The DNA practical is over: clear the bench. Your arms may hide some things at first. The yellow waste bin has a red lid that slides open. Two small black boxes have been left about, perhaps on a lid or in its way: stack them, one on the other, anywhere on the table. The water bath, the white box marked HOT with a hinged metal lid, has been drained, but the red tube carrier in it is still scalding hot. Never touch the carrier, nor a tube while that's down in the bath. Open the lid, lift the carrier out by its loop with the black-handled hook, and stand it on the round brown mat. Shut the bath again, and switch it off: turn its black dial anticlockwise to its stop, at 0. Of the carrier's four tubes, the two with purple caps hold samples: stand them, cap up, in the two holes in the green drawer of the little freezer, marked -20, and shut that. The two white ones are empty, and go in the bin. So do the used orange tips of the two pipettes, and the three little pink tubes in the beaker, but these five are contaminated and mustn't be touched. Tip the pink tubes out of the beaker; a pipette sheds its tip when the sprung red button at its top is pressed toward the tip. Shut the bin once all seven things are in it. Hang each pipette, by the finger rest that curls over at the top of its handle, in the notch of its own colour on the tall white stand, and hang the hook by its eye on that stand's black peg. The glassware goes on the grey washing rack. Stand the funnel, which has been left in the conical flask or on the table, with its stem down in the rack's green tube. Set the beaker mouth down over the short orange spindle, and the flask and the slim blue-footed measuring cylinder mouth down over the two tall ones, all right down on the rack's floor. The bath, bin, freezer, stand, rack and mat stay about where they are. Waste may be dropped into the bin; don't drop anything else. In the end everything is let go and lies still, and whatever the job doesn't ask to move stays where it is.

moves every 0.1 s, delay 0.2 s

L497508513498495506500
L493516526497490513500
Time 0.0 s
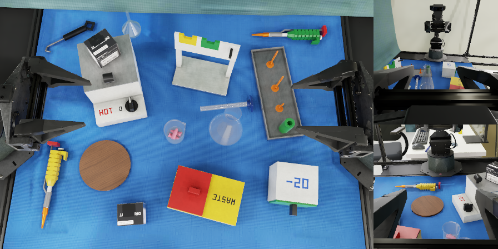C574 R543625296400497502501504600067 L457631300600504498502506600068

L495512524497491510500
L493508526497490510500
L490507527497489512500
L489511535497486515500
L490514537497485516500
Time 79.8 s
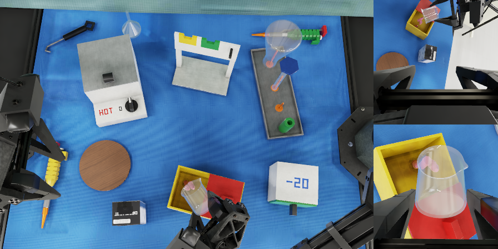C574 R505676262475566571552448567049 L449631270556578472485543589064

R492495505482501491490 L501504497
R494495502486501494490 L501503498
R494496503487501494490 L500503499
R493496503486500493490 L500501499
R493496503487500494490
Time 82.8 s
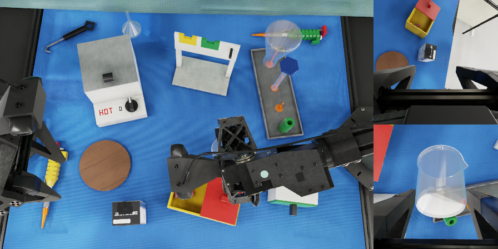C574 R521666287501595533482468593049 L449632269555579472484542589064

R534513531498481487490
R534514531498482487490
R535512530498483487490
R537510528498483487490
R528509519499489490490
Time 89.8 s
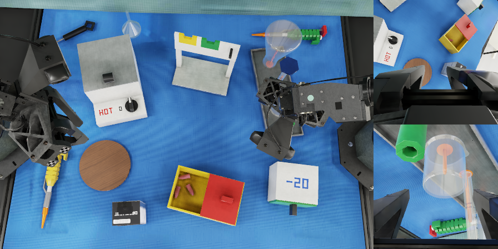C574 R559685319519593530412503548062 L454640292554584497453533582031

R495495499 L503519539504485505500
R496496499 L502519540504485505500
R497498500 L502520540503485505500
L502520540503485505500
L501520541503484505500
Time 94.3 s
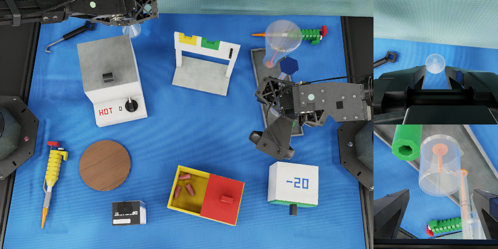C574 R557684319517594530412501547062 L463680376497587549400501493028

hold
L500506504
L500512506
L499512506
L498515505
L498517505
L498518505
L497514503
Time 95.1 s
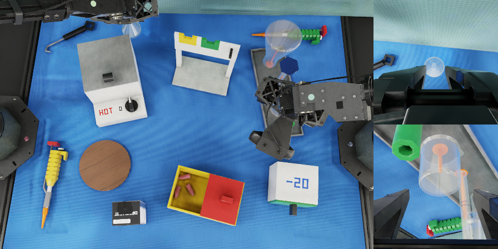C574 R557684319517594530412501547062 L463681378498586550400502493028

L497513503
L497514502
L497516503
L497515503
L497514502
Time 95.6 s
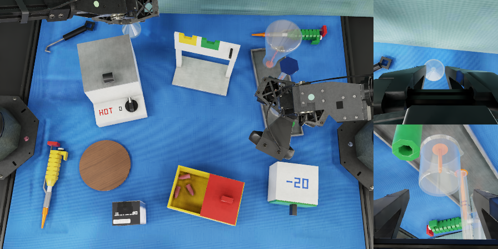C574 R557684319517594530412501547062 L463684380499586550400502493028

L497511501
L498510500
L498508499
L497508499
L497508499
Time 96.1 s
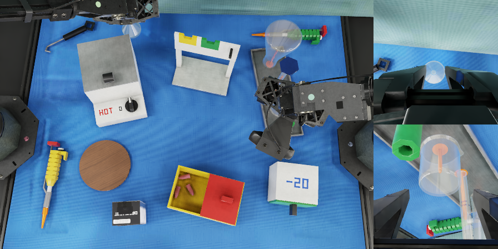C574 R557684319517594530412501547062 L463686381498586550400502493028

L497508499
L498506499
L498504499
L498503499
L498502499
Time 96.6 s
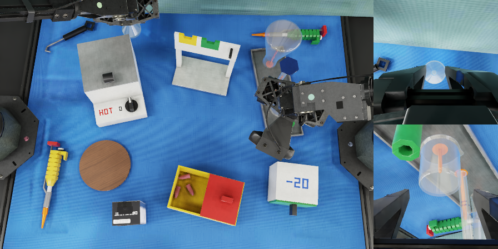C574 R557684319517594530412501547062 L463688381498587550400501493028

L499502499
hold
hold
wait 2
L500500499500500500472
L500500499500500500472
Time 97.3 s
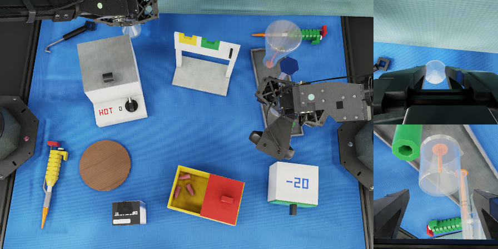C574 R557684319517594530412501547062 L462688381497587550400501493028

L499500500500500500485
L500500500500500500494
L500500500500500500494
L500500500500500500494
R505497486499500503500 L500493500
R510495472498501506500 L500487500
R514494464497500508500 L501481500
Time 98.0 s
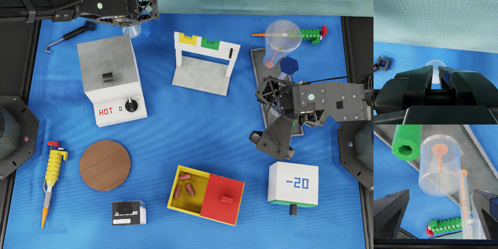C574 R557684318517594530412501547062 L462688381497587549400501493007

R508485462497501511506 L505467500501500494494
R500476463498504515506 L510455499501500489494
R498464475500506517500 L518450497501499482494
R499458486501507517500 L524451495500498477494
R505455498501508518500 L532454493499498475494
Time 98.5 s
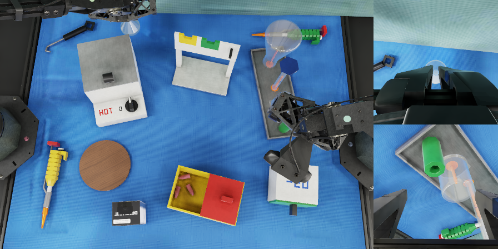C574 R559676304501596527415487551067 L463681379501588548400505492007

R509455503501509519500 L537456492499498474494
R508459508501509519500 L540459490499499474494
R506464512502510518500 L543460487499500474494
R500468518503511517500 L544460484498501474494
R495470521503511517500 L544460481498502474494
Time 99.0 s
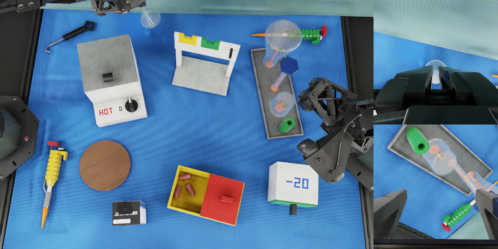C574 R562658304478593531430463561067 L474667375527585544408536487007

R489472524504511517500 L541460481498501474494
R484474527504512518500 L539460481498501474494
R481486528504512518500 L537462479498502473494
R479496528503513518500 L536464478498503473494
R486502518502508511500 L534469475499503474494
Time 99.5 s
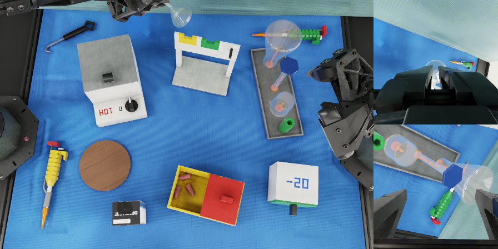C574 R559647313462583540452445568067 L489655368555573539426565483007

R493504509501504504500 L533472474499502475494
R497504503 L534476470498502475494
R498504502 L534480468498502475494
R499504502 L523486478499501483494
R499504502 L523492478499500483494
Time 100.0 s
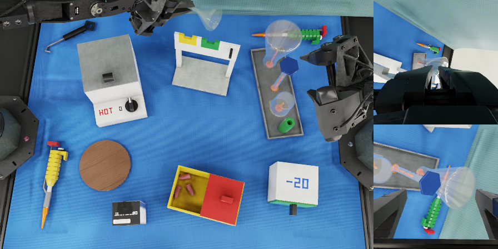C574 R555646318454576546467438571067 L503646357578551535453586480007

R499503502 L526499475498499482494
R500503501 L523500477500500485494
L525501474501500485494
L527502474500497482494
L522501479500497486494
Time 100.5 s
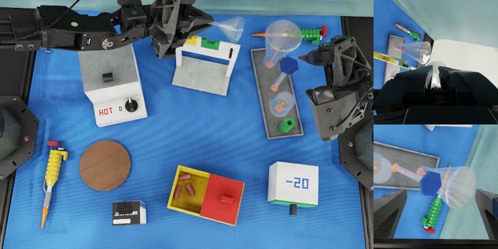C574 R555647318455577546467438571067 L512645348588532536475594476007

L522502478500495485494
L524503478500492482494
L528505476500490479494
L530503473501490478494
L531504475502491478494
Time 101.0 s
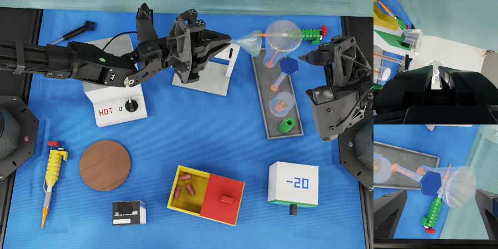C574 R555647318455577546467438571067 L521649339589513543500596472007

L528505479502493479494
L523502483502495483494
L518501486503497486494
L516500489503499489494
L514500490503500490494
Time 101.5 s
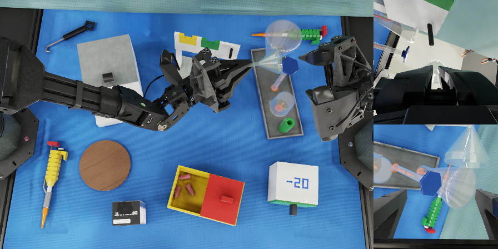C574 R555647318455577546467438571067 L532655330584490553527593475007

L512498490502500491494
L511496490502501492494
L510493490502501493494
L509494490502501494494
L508493491502501494494
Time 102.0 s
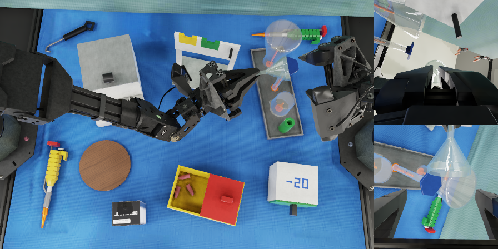C574 R555647318455577546467438571067 L536659328582481553536590477007

L508493490502501493494
L507492492502501494494
L505491492501501495494
L503489493501501496494
L503488494501500497494
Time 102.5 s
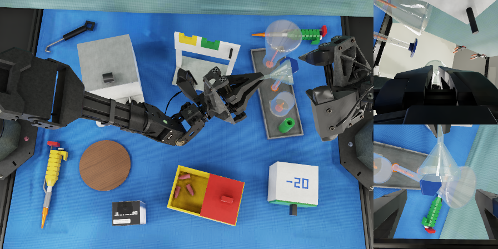C574 R555647318455577546467438571067 L538661326582476553540589478007

L503489494
L503489494
L501492496
L500493498
L500494500
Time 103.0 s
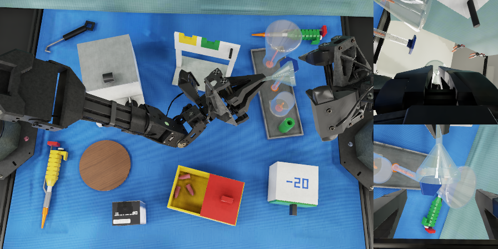C574 R555647318455577546467438571067 L539660325581475552542588478007

L500495500
L500496501
L500496499
L500498500
L500498500
L500498500
L500498500
L500498500
L500498500
L500498500
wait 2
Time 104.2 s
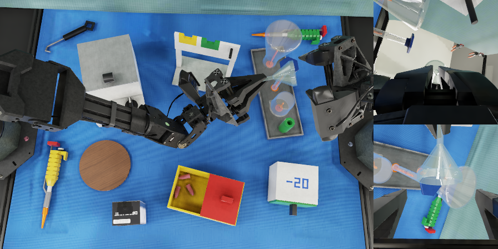C574 R555647318455577546467438571067 L539659325581474552542588478007

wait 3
R498505503500499501500
R495510507500498503500
R494513509500499503500
R494512509
R494510506
R496506504
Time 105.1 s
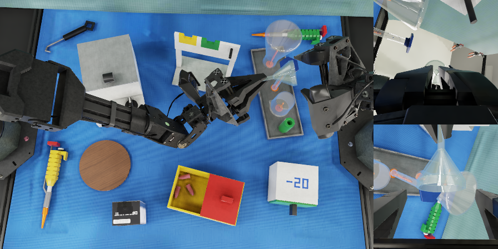C574 R553651320453575546468437571067 L539659325581474552543588478007

R497505504
R497505504
R496506505
R496506505
R497506505
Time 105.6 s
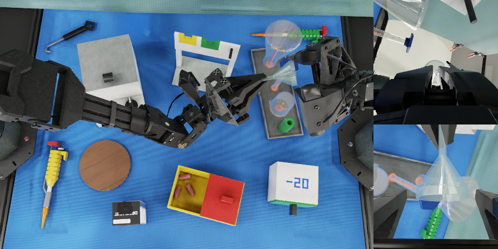C574 R551654322453575546468437571067 L539659325581474552543588478007

R498503503
R500501502
hold
hold
hold
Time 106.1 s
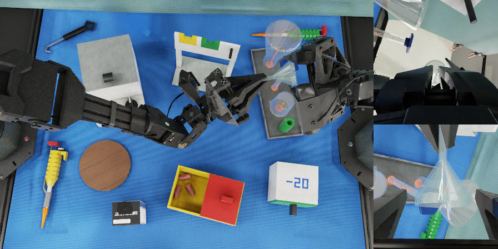C574 R550655323453575546468437571067 L539659325581474552543588478007

hold
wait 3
R500500500500500500460
R500499500500500500460
R500499500500500500460
R500500500500500500460
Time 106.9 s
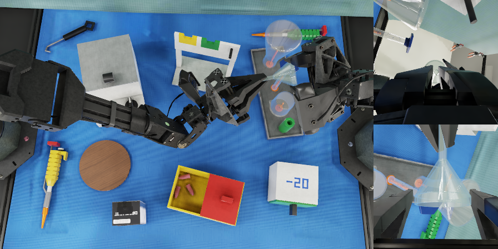C574 R550655323453575546468437571052 L539659325581474552543588478007

R500499500500500500460
R500499500500500500460
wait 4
L500500500500500500520
L499500500500500500520
L500500500500500500515
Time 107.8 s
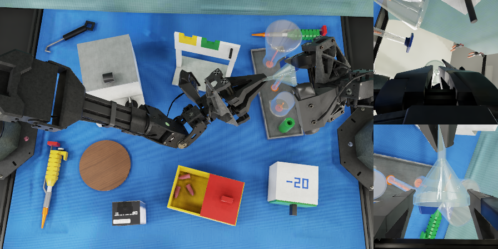C574 R551655323453575546468437571050 L539659325581474552543588478009

L500500500
hold
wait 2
L488504492
L476508484
L466505479
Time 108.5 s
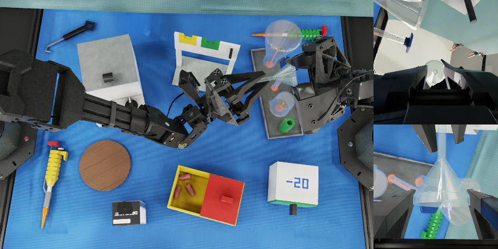C574 R551656323453576546468437571050 L539659325581473553543588479025

L463501479
L468486491
L473476503500499499500
L477469510
L484481510
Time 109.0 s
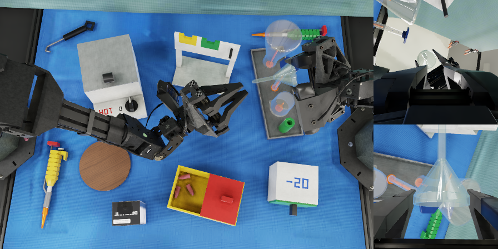C574 R551655323453576546468437571050 L526655318581472552544587478025

R501501498500499495490 L486481512502498500500
R502503497501499490490 L485479514
R503504495501500487490 L483472516502498500500
R501503494501499490490 L487481513
R502503493501499489490 L487482513502498501500
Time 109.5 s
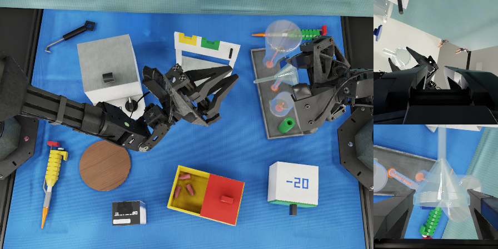C574 R552656323459578546463439570050 L519641321579469552547586479025

R502503492501499488490 L485480513502499502500
R503504491501499486490 L482474514502498501500
R502503493501499489490 L486483513502498501500
R503503493501499489490 L487484511
R503503492501499488490 L486482512502499502500
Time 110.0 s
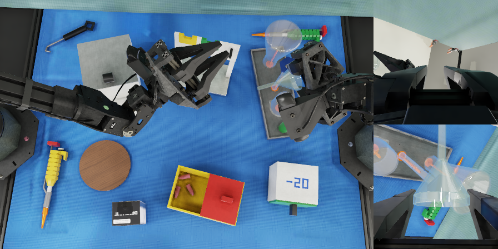C574 R553657321473584547452446569050 L513627325578465552550584482025

R504504491501498486490 L483475514503498501500
R503502492501499490490 L487484512503498501500
R504502493501499489490 L488485511
R504502492501499487490 L487482511502499502500
R505503491501499485490 L484476512503499501500
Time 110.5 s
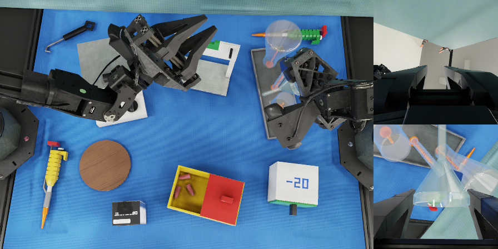C574 R554658319487587548443454568050 L507614329576461552553583485025

R503502492501499489490 L489487511
R503502492501499490490 L489487511502499501500
R504502492501498488490 L488484511502499501500
R506503492502499485490 L485478513503499501500
R504502493501499489490 L490487511502498502500
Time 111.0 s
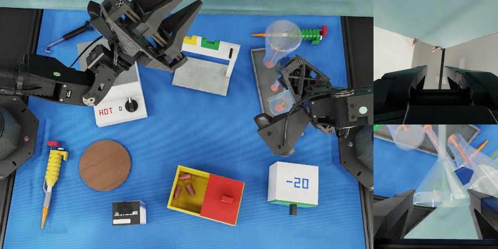C574 R555659317502587549436464567050 L500601332575457551556582487025

R505502492501499489490 L490487511502498502500
R506501491501499488490 L489484510502499502500
R507501490502499485490 L486477513503498501500
R506501492501499489490 L492484511
R506501491501499489490 L493482511502499500500
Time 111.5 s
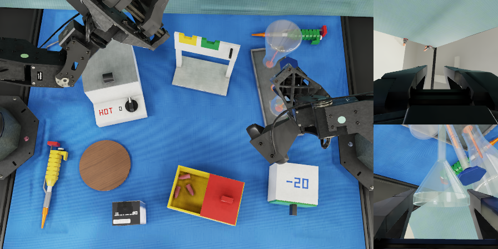C574 R557661314518584550430475567050 L492589335573454550558581490025

R507500489501499487490 L491479511502499500500
R508500487502498485490 L487473513503498499500
R507500490501498489490 L493481510
R506504492501499489490 L493482511502498500500
R506508493501499487490 L492478511502498500500
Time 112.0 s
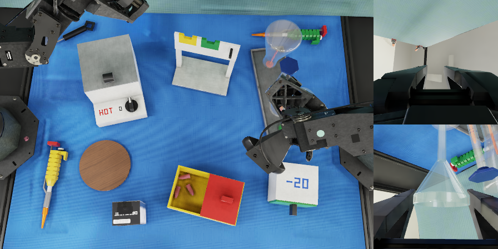C574 R559661311532579552426487566050 L485576339571449549561579493025

R506510493502499486490 L490474513503498500500
R505507494501499489490 L494482511
R504506495501499493490 L497487510501498501500
R503506497500499496490 L498489509501499501500
R503506497 L500491510
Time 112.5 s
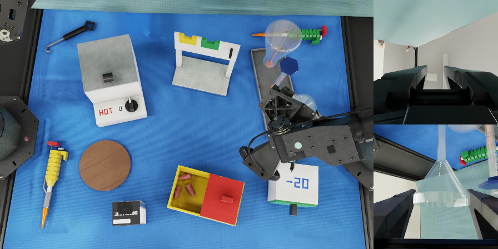C574 R560665309544572553425498566050 L478564341568445548564577497025

R503506498 L500493510500498501500
R504505498 L503496509
R505504498 L505498508
R506503498 L506500509500499502500
R507504498501499497490 L505501509
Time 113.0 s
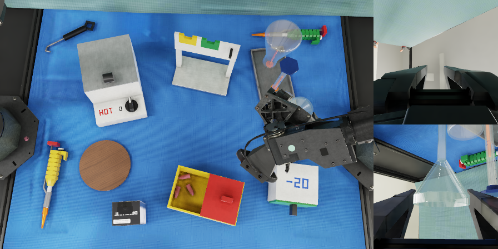C574 R559667309545572553424499565050 L474558342566443548566575499025

R507504499501499497490 L505501509
R506504499 L506500508500499502500
R506503499 L507502508
R506501499 L509506508
R506500499 L510507508
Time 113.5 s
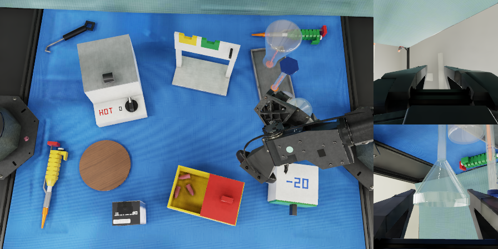C574 R559669308545572553424500565050 L472554343566442548566575500025

R506500499 L510508508
R505499499 L510508507
R504499499 L511508507
R502499499 L510508506
L507506504
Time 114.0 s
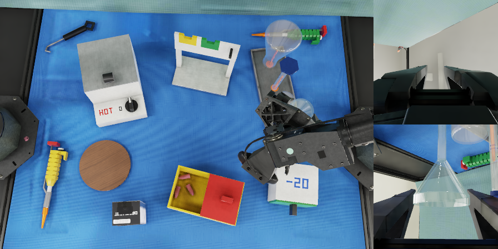C574 R560669308546571553424501565050 L472554344566442548566575501025

L503503502
L502501501
hold
hold
hold
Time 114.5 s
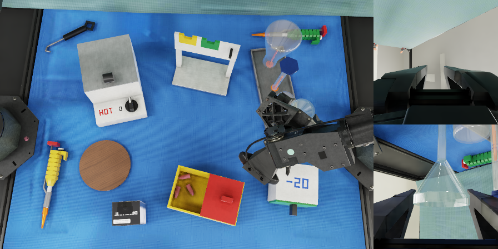C574 R560669308546570554424501565050 L474556345567443548565576500025

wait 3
R499503500
R499506500
R500510500
R500512500
R500517500
R501520500
R500519500
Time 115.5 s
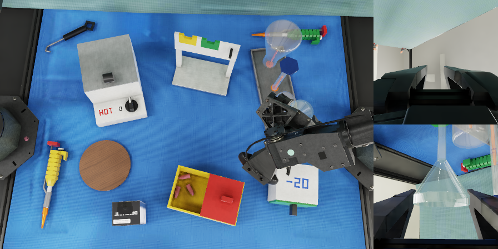C574 R560671308546571553424500565050 L474556345567443548565576500025

R500513500
R500512500
R501512500
R500512500
R501512500
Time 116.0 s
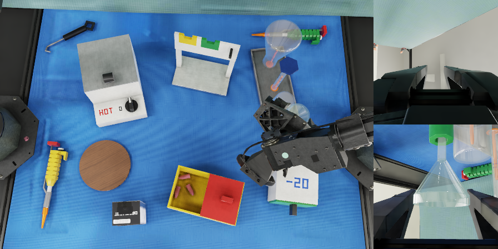C574 R560677308546571553424500565050 L474556345567443548565576500025

R501512500
R501511500500500498490
R501508500
R501506501
R501504501
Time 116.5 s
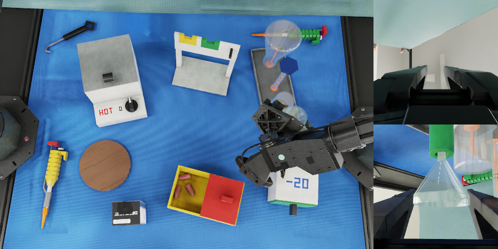C574 R560680308546571553424500565050 L474556345567443548565576500025

R501504500
R501504500
R501503501
R501503501
hold
hold
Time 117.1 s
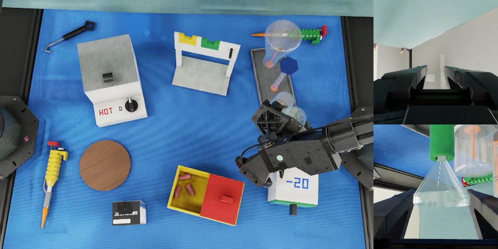C574 R560681308546571553424501565050 L474556345567443548565576500025

hold
hold
hold
R500499500500500500517
R500499500500500500517
R499500500500500500515
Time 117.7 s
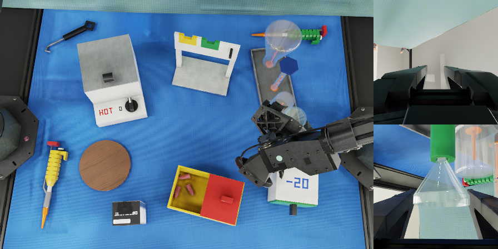C574 R560682308547571553424501565050 L474556345567443548565576500025

hold
hold
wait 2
R496493495 L498515499499502508500
R492487490 L497531498499503516500
R488483486 L493541498498504521500
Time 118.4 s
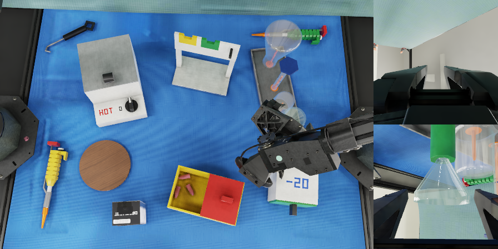C574 R561681308547570553424501565065 L474556345567444548564577500025

R487482484 L493545498497504523500
R490487489 L493545498496504524525
R494493493 L494546497496503524525
R495497497 L494547497496503525515
R496498498 L494546496496503524500
